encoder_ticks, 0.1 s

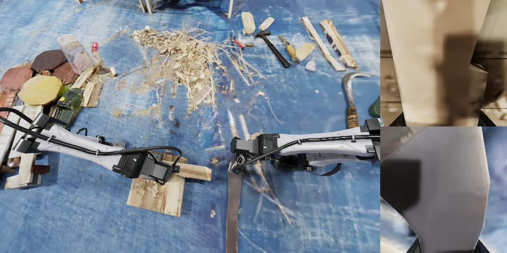R joints 86 93 49 -44 0 -60, 17 -232 23, 0 3 -100, 55 84 3, 48. L joints -104 101 72 -59 0 -11, -76 177 85, 0 -5 -100, -100 4 -1, 64. Camera -90 4 730, 33 6 -94, 8 -100 -3
3031,3110,2604,1547,2052,1360,48,863,3195,2869,1372,2045,1918,64

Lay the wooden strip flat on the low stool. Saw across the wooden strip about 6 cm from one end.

3029,3119,2591,1542,2043,1341,4,866,3207,2856,1376,2049,1917,24
